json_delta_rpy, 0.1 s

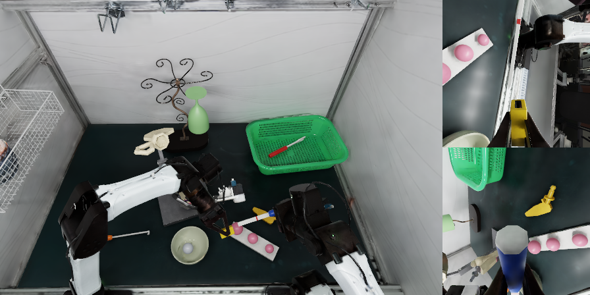R 200 -233 191, 62 23 -75, -68 -31 -66, 18. L 154 -79 166, -54 -59 -60, -64 -16 75, 16. Camera -140 -65 878, 65 0 -76, -1 -100 0

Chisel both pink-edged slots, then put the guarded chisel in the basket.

{"right": {"position": {"x": -0.3, "y": 0.6, "z": -0.1}, "rotation": {"roll": 0.1, "pitch": 0.0, "yaw": 0.2}, "grip": 0.00}, "left": {"position": {"x": 1.4, "y": 0.3, "z": 0.0}, "rotation": {"roll": -0.3, "pitch": -0.1, "yaw": 0.0}, "grip": 0.00}}
